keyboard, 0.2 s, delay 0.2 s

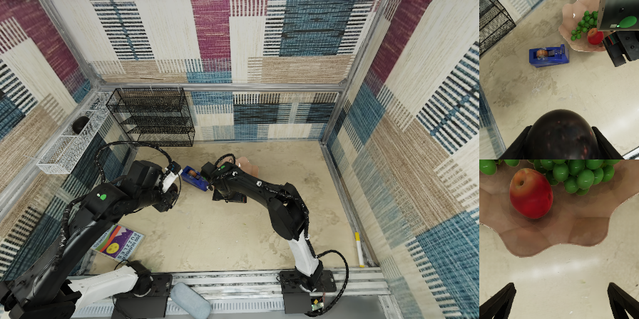R -41 783 428, 13 97 23, 98 -10 -15, 92. L -252 607 359, 15 79 59, 80 25 -55, 57. Camera 895, -1 77 64, 100 1 0

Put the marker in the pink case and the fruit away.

R> d1 s22 k1 q3 L> a15 r14 w8 i2 q3 x6
